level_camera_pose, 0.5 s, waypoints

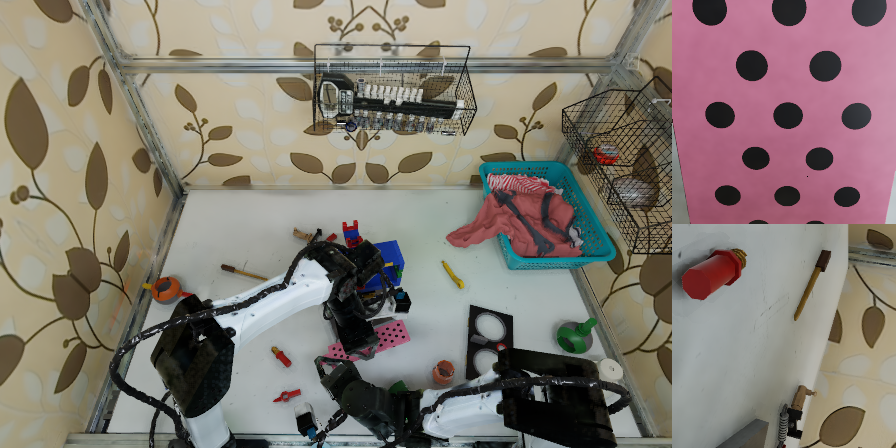R -43 802 284, -64 35 69, -29 -94 20, 4. L 46 768 315, 31 93 -19, 19 -26 -95, 64. Camera 893, -1 78 63, 100 2 0
R489700321436535569471406520004 L512692329531593481519474405064

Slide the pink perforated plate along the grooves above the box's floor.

R489700321436535569471406520000 L508683331531593481519474405063
